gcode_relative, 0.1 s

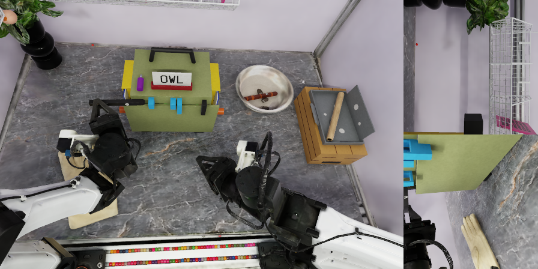R 210 -43 171, 66 60 -44, -27 -36 -89, 30. L 358 215 198, 91 42 -1, 1 0 100, 12. Camera 12 22 734, 44 -10 -89, -5 -99 9

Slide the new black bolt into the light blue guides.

T1 G91 G1 X0.0 Y0.0 Z0.0 A0.0 B0.0 C0.0 S30.0
T2 G91 G1 X0.5 Y-0.1 Z0.5 A0.0 B0.0 C0.0 S0.0
